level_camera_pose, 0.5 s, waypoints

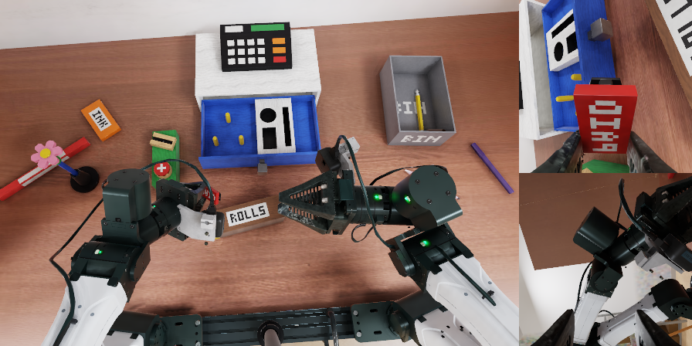R 41 496 124, -100 1 3, 0 99 -16, 37. L -114 644 181, 48 66 58, -12 70 -70, 25. Camera 786, 0 95 32, 100 0 0
R510624281400501503500599484037 L472661295548566558488570430025

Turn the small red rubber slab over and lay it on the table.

R510624281400501503500599484038 L447677288491595530483528406001
